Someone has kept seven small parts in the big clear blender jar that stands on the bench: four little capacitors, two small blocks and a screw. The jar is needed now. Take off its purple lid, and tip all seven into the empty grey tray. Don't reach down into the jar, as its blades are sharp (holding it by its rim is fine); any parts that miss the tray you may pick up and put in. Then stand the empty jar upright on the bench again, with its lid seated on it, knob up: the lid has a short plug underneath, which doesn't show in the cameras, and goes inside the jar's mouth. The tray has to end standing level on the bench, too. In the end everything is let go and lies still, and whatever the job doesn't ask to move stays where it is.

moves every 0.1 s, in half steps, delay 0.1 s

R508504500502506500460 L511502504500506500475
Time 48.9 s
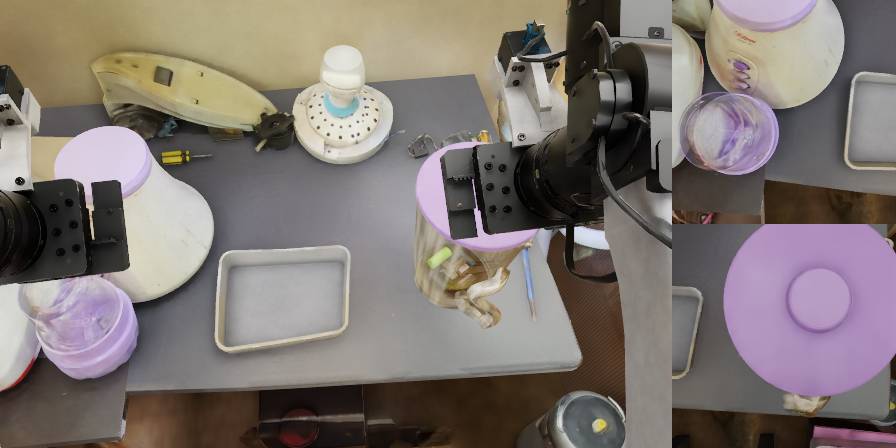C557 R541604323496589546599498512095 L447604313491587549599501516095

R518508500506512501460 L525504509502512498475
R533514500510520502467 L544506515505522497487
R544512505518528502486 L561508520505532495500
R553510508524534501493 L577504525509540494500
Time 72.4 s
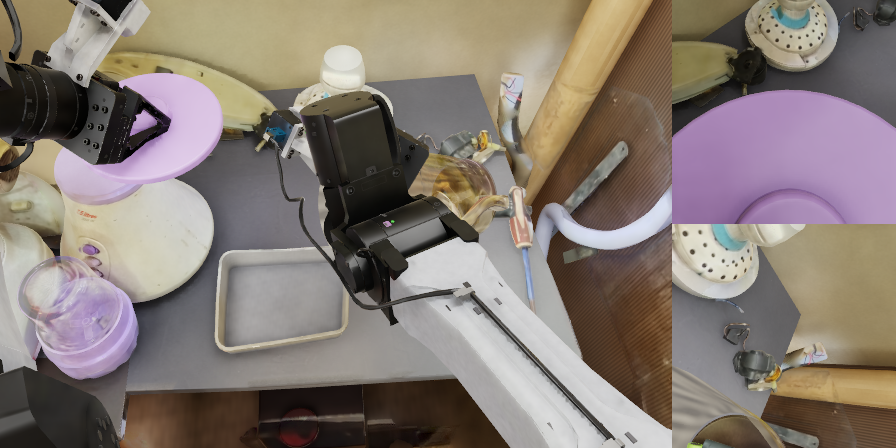C557 R517622355519548586540417538015 L458607352543569558581498442047

R503544496492500468490
R503544496492500468490
R505544497492502468490
R509540496491504472490
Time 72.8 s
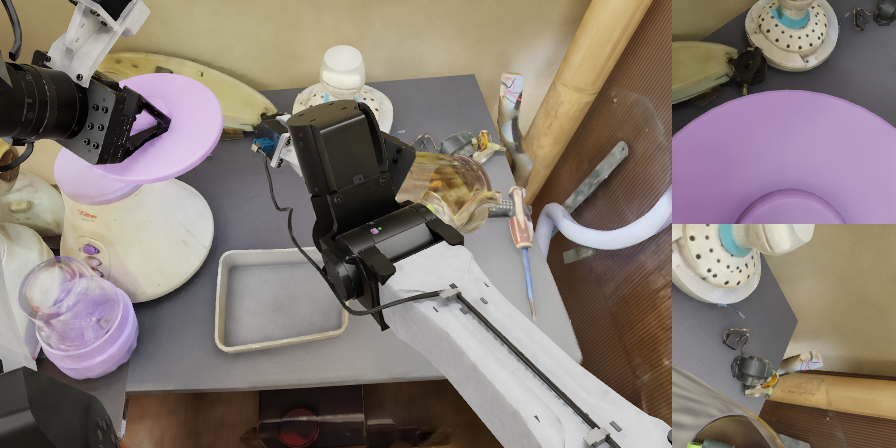C557 R515623355519546587535415538015 L458607352543569558581498442047

R515538495491504474490
R518536493491506476490
R520536494491506476490
R520536494491506476490
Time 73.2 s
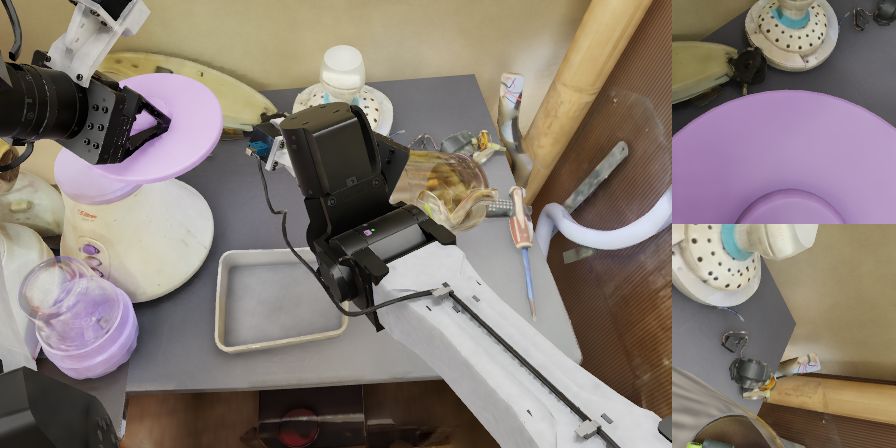C557 R514624355520546587533414538015 L458607352543569558581498442047

R518534493490504480490
R513522494493504484490
R509508496498502491490
R505502497
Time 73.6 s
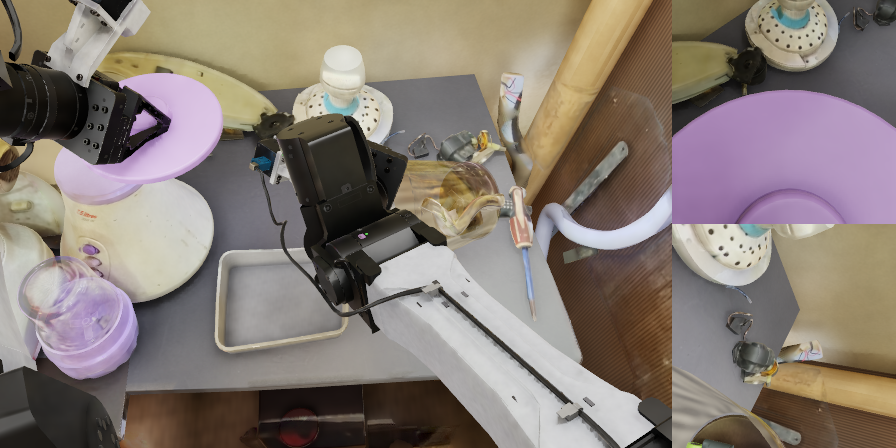C557 R516628355525547585526413541015 L458607352543569558581498442047

hold
hold
hold
hold
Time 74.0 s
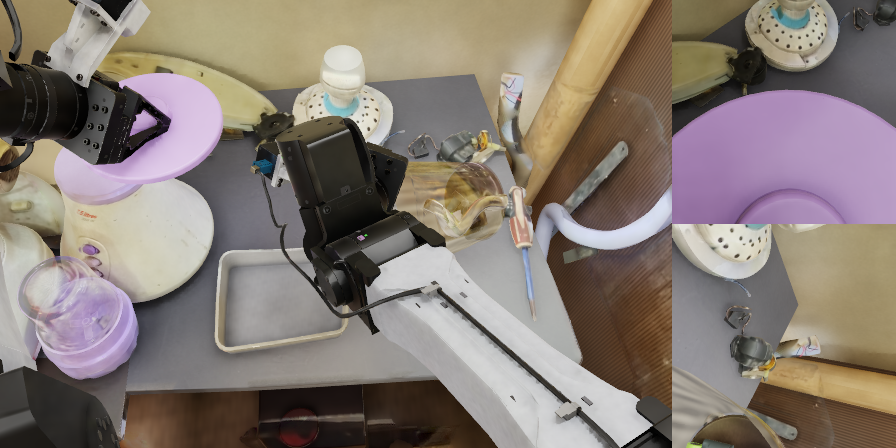C557 R517628354526547584525412541015 L458607352543569558581498442047

R485506501499496494490
R473514501500492488490
R453524501500486478490
R440534503500484469490
R433528501503482464490
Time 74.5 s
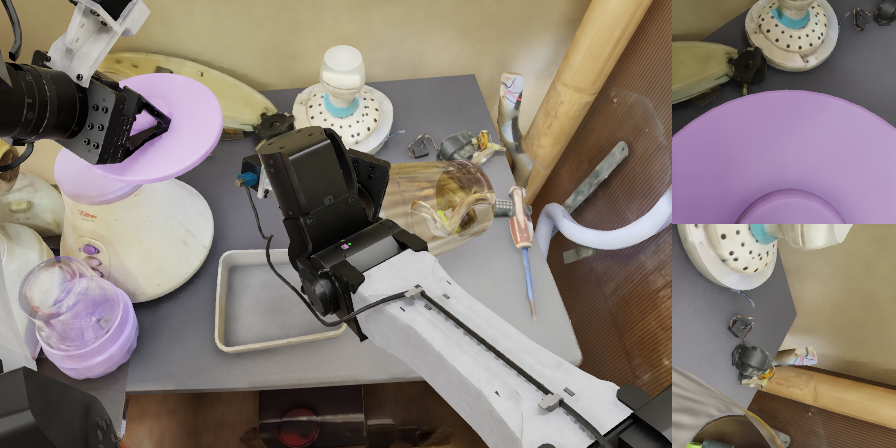C557 R510632354524546586515411543015 L458607352543569558581498442047

R430518503509482463490
R439502500513484464490
R447492502517488465490
R461490501517492465490
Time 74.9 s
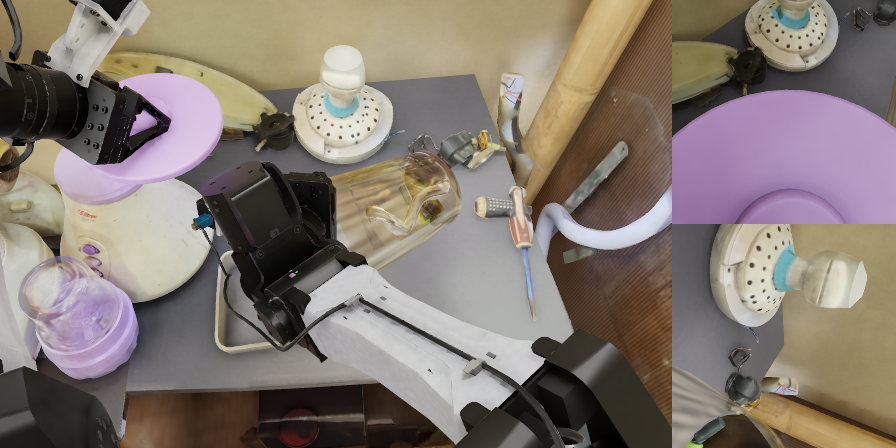C557 R497635353520539590494409540015 L458607352543569558581498442047

R470492498515494466490
R480498496510496467490
R485502495508498469490
R489504496506500471490
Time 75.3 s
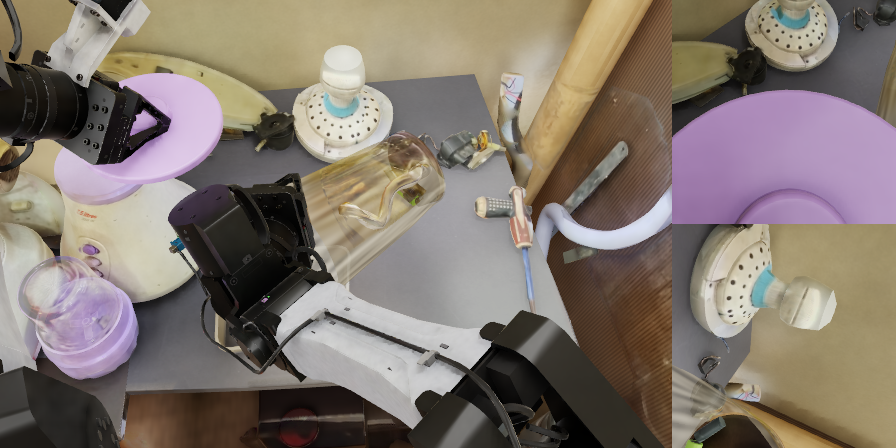C557 R491635352520530593479408534015 L458607352543569558581498442047

R489508496503500472490
R489510496503500472490
R489512496501500472490
R489514494501500472490
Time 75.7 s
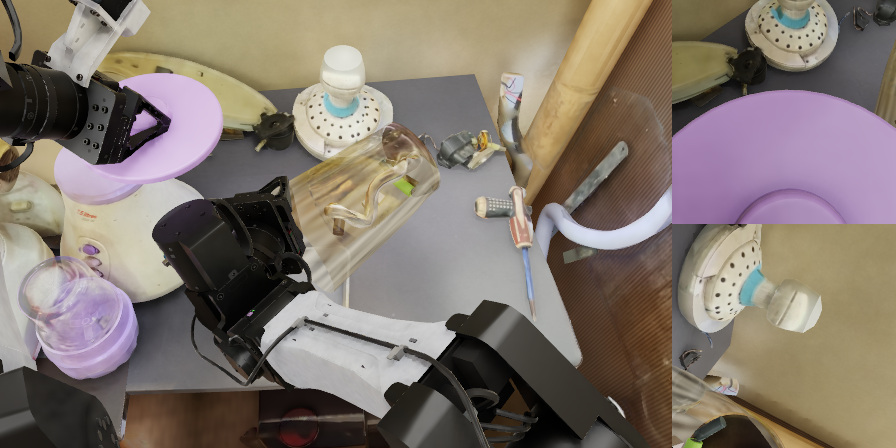C557 R488635351522524595468410530015 L458607352543569558581498442047

R489514494500500471490
R489514492500500469490
R491516492500500469490
R491516492498500469490
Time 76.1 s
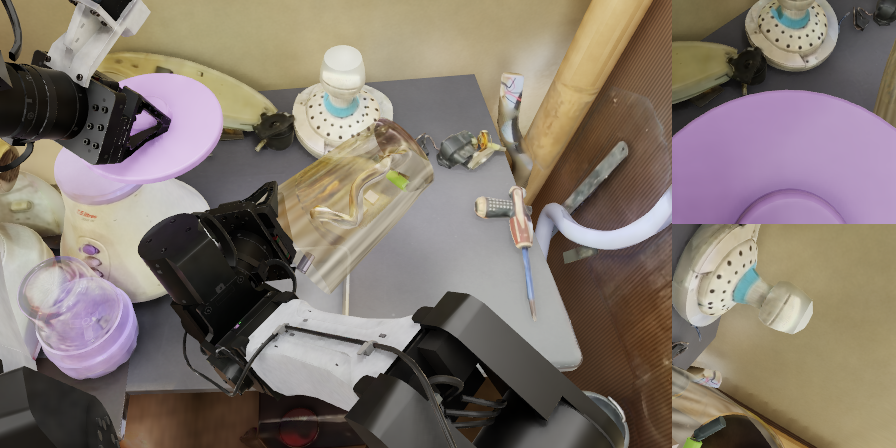C557 R486636350523520595458414528015 L458607352543569558581498442047

R491518492498500469490
R492518490498500469490
R492518490498500469490
R495516493497500475490
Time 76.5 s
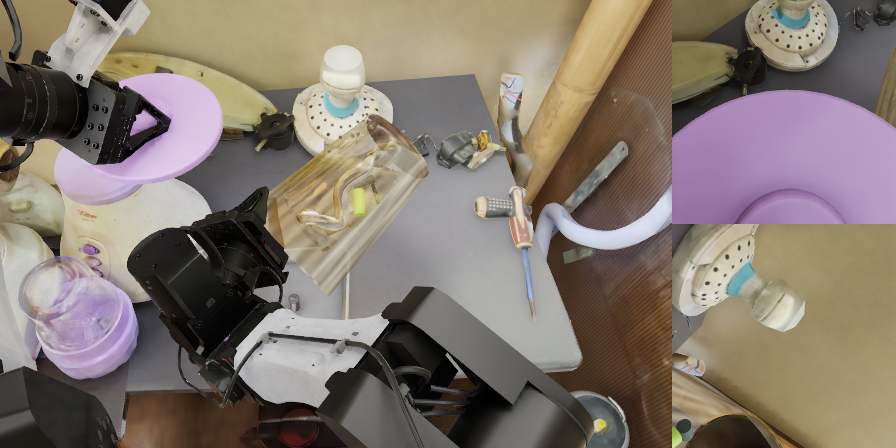C557 R483637349525516596448419527015 L458607352543569558581498442047

R497516493495500475490
R496518491495500475490
R495522493494498478490
R494526491492498476490
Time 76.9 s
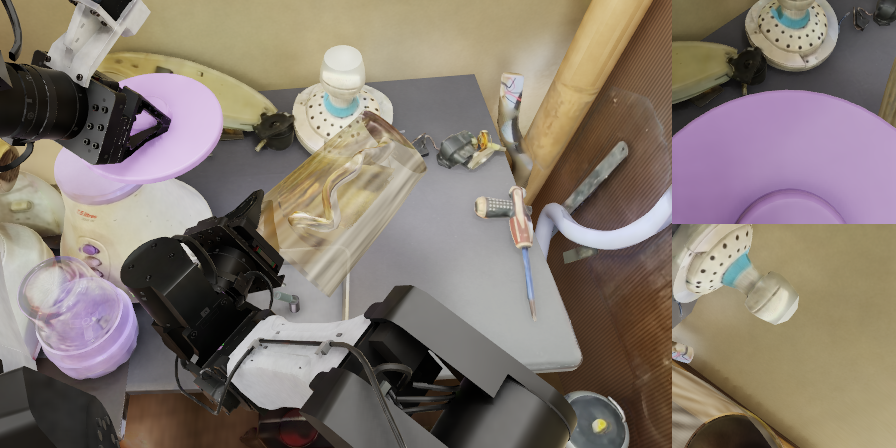C557 R482637348527513595442423527015 L458607352543569558581498442047

R494528491491498474490
R497526493492498476490
R499524496492498480490
R502522498493498486490
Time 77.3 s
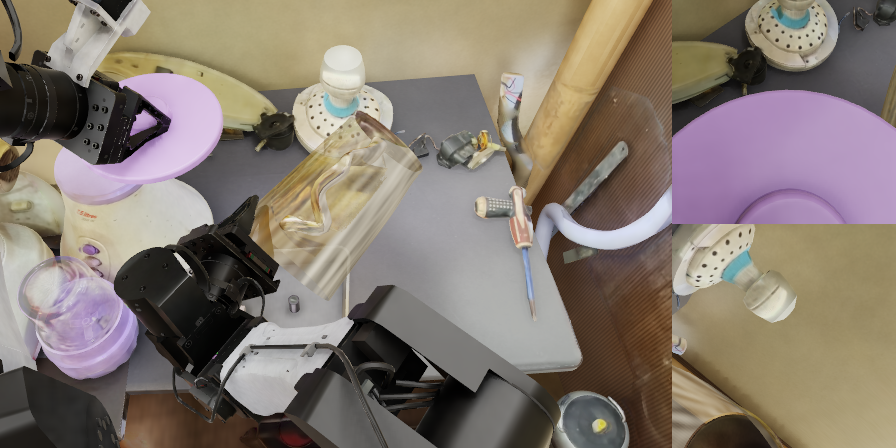C557 R482638346528511595437427527015 L458607352543569558581498442047

R500520498492498488490
R500522500492498488490
R500522500492498488490
R500522500494498491490
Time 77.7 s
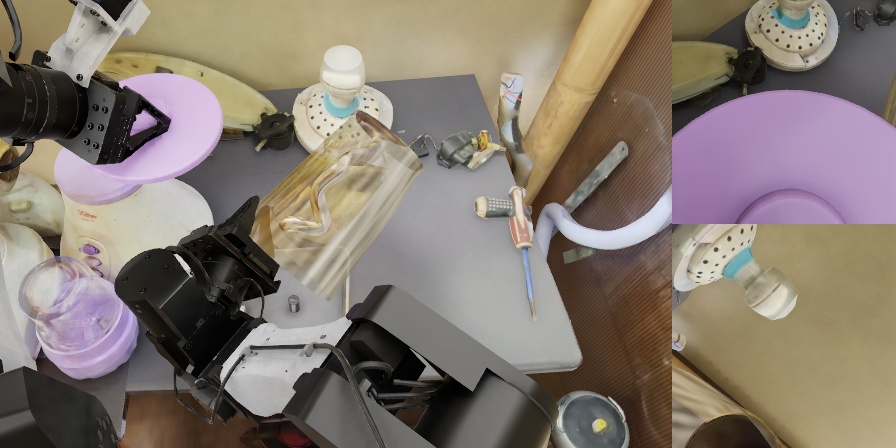C557 R482638346528511595436428527015 L458607352543569558581498442047

R500518500493498493490
R500512500495498495490
R498506500
hold
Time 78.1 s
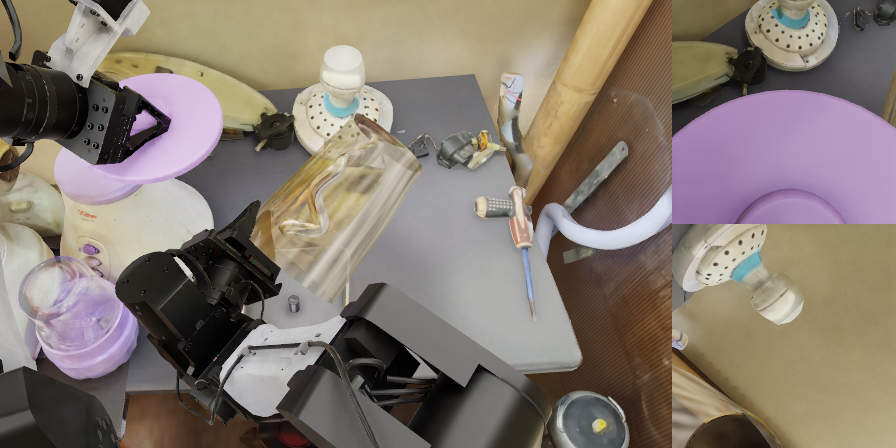C557 R482640346529513595434431529015 L458607352543569558581498442047

hold
hold
hold
hold
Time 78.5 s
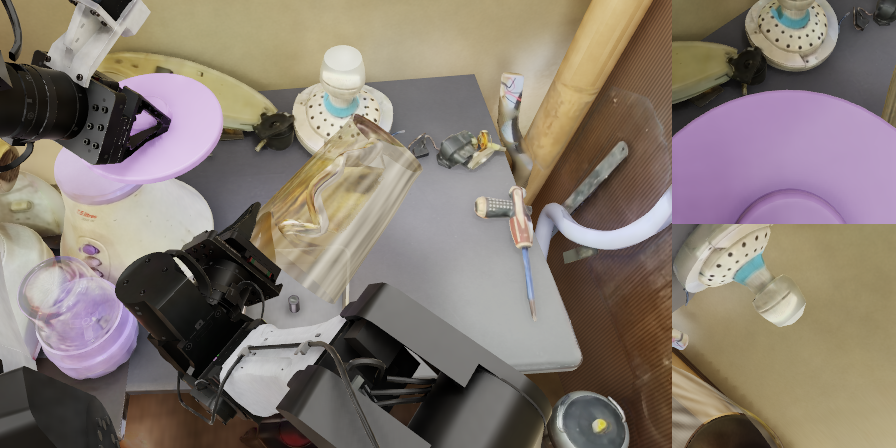C557 R482641346528513595433432529015 L458607352543569558581498442047

hold
hold
hold
R503494505502500509490
